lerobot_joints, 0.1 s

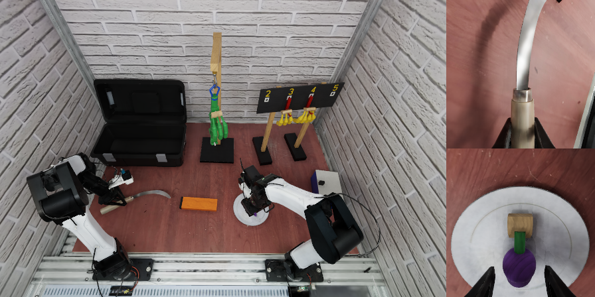R joints 31 86 47 -43 1 0, 227 -175 39, 11 6 -99, 50 -86 1, 55. L joints 30 109 70 -76 24 93, 242 365 56, -14 -56 -82, -81 -41 42, 22. Camera -140 -39 904, 62 -1 -79, 0 -100 1
{"right_j1.pos": 30.8, "right_j2.pos": 85.6, "right_j3.pos": 46.9, "right_j4.pos": -43.4, "right_j5.pos": 0.6, "right_j6.pos": -0.1, "right_grip.pos": 58, "left_j1.pos": 30.3, "left_j2.pos": 109.2, "left_j3.pos": 69.8, "left_j4.pos": -75.7, "left_j5.pos": 24.1, "left_j6.pos": 92.7, "left_grip.pos": 24}

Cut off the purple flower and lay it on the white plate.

{"right_j1.pos": 30.6, "right_j2.pos": 85.6, "right_j3.pos": 45.8, "right_j4.pos": -42.7, "right_j5.pos": 0.6, "right_j6.pos": -0.2, "right_grip.pos": 59, "left_j1.pos": 30.3, "left_j2.pos": 109.2, "left_j3.pos": 69.8, "left_j4.pos": -75.6, "left_j5.pos": 24.1, "left_j6.pos": 92.7, "left_grip.pos": 0}
